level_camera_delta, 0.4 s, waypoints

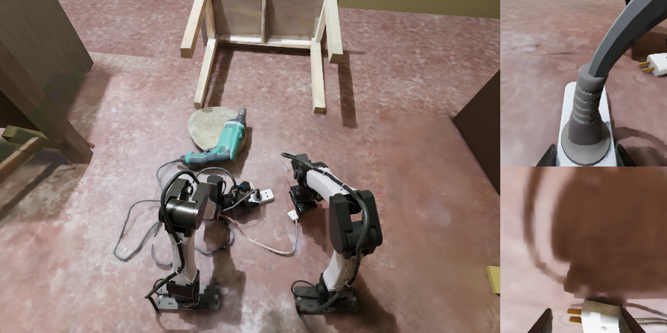R 189 907 409, 0 100 -2, 32 -2 -95, 49. L 19 924 453, 89 36 28, 31 -1 -95, 44. Camera 943, 0 84 55, 100 -1 0

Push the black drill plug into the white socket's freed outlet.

R469461525493500524501 L500500500500500500456
